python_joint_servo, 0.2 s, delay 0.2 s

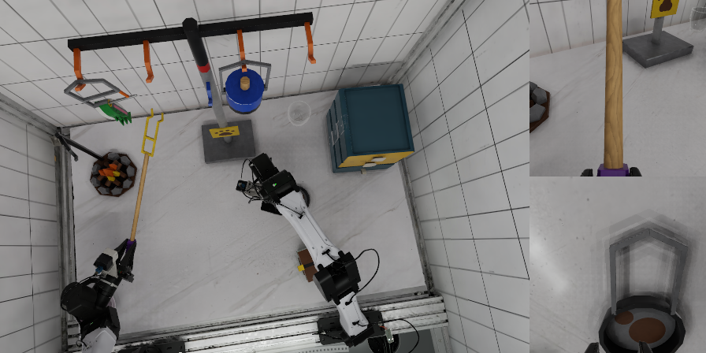R joints 23 132 121 -78 0 -43, 414 -128 91, 0 0 -100, 92 -40 0, 25. L joints 23 78 20 34 50 18, 336 305 135, 83 -49 -27, -50 -86 2, 20. Camera 283 -74 1164, 19 -3 -98, -14 -99 0
right.servo_j([0.400, 2.300, 2.104, -1.368, 0.006, -0.747])
right.gripper.move(0.025)
left.servo_j([0.406, 1.363, 0.344, 0.590, 0.880, 0.321])
left.gripper.move(0.020)

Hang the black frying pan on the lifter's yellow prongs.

right.servo_j([0.400, 2.307, 2.104, -1.376, 0.001, -0.747])
left.gripper.move(0.009)
